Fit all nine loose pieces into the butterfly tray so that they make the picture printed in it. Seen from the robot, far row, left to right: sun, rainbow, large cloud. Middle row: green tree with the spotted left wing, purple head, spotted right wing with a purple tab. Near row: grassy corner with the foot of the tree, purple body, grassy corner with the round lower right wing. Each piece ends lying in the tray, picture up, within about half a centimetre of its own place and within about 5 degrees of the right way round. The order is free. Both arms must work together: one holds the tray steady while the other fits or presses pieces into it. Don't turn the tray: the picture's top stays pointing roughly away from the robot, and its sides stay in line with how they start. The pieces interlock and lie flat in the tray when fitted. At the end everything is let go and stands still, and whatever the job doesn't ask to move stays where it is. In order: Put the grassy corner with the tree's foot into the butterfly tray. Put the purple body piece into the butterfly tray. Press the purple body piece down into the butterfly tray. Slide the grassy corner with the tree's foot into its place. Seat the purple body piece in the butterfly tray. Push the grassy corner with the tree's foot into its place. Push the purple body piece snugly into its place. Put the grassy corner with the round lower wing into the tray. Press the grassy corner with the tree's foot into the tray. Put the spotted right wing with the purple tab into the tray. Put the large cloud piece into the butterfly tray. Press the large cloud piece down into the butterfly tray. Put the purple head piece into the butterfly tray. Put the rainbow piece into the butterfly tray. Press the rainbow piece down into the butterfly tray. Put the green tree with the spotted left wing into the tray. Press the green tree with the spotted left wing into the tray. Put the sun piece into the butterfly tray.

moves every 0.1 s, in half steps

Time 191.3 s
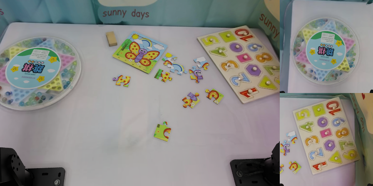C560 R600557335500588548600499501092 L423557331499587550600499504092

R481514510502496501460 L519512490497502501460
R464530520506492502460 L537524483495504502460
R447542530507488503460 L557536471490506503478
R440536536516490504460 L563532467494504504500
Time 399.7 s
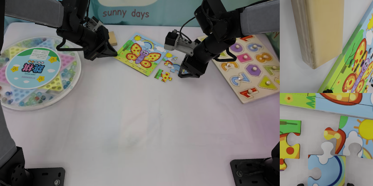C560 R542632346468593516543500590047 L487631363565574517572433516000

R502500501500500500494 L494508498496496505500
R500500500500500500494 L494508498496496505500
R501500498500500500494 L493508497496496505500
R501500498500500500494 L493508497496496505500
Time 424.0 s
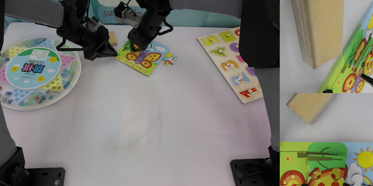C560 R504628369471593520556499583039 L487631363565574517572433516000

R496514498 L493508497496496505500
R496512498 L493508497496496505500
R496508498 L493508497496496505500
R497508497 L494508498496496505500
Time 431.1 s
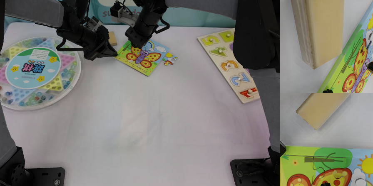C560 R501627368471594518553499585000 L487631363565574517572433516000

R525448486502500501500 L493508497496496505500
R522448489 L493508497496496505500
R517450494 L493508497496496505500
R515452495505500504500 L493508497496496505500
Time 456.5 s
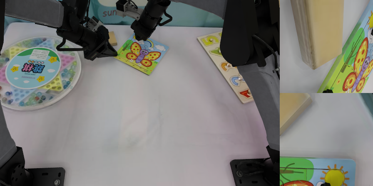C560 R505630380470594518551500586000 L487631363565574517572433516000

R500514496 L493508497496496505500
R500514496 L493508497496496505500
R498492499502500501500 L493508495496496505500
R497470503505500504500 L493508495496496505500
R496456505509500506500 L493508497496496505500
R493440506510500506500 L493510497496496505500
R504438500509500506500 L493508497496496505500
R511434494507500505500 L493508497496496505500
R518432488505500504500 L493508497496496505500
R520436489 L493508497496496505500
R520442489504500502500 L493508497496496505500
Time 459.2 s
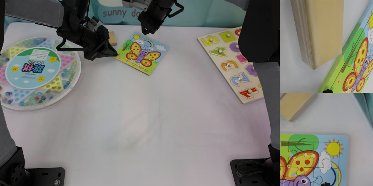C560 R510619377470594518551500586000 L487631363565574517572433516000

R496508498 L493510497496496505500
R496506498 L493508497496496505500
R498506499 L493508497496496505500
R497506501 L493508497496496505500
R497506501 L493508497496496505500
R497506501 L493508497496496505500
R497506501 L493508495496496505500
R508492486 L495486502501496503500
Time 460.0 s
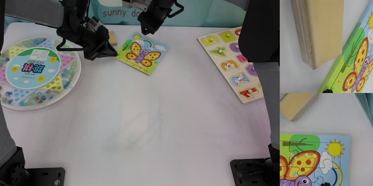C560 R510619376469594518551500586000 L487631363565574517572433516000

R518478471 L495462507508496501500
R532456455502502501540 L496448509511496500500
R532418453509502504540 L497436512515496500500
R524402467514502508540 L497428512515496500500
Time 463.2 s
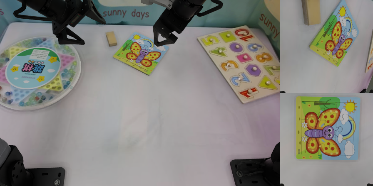C560 R523602357469593519552500586091 L473603359562576516574435520091

hold
L501504503
L501504503
L499506502
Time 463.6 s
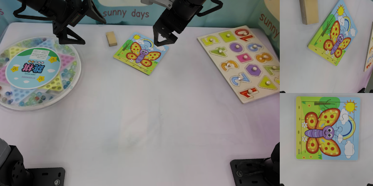C560 R523602357469593519552500586091 L473602359563576516573435519091

L499504502
L499504502
L499504502
L499504502
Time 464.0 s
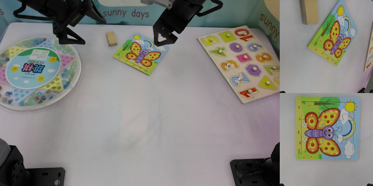C560 R523602357470593519552500586091 L473602359563576516573435519091

L499504502
L499504502
L499504502
L499504502
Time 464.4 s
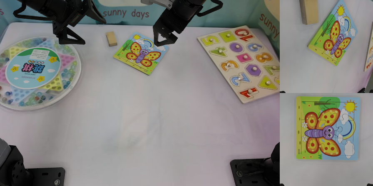C560 R523602357470593519552500586091 L473602359563576516573435519091

L499504502
L499504502
L499504502
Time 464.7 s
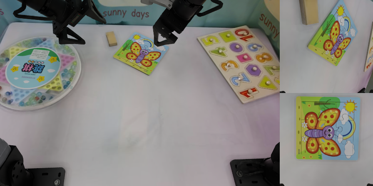C560 R523602357470593519552500586091 L473602359563576516573435519091

L499504502
L500504500
L500504500
L500504500
L500504500
done
